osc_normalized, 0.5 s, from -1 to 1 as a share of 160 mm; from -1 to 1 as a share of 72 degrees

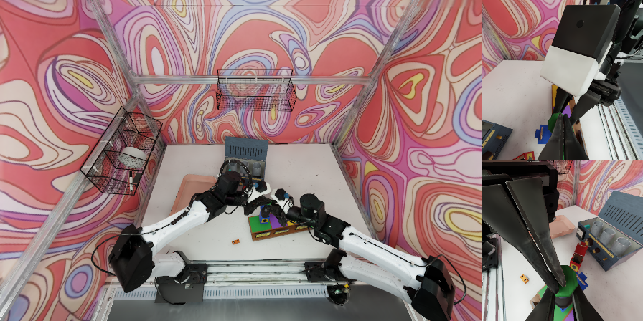R 208 -49 200, 50 79 -36, 84 -54 -1, 20. L 203 -39 240, 7 -93 -36, -100 -7 -1, 0. Camera -121 64 886, 64 -1 -77, -1 -100 0

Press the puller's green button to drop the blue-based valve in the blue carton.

[-0.008, -0.009, 0.038, -0.008, 0.010, 0.003, 0.93, -0.018, 0.065, 0.344, -0.018, -0.011, -0.013, 1.00]
